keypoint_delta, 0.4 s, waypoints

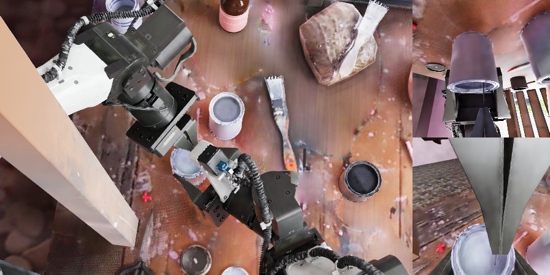R -21 911 226, -73 33 60, 64 1 77, 57. L -20 862 238, 50 79 -36, 62 -4 78, 0. Camera 980, 0 96 28, 100 0 0

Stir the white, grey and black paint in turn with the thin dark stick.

R500500500508501509492500491 L469500503481503477488496483
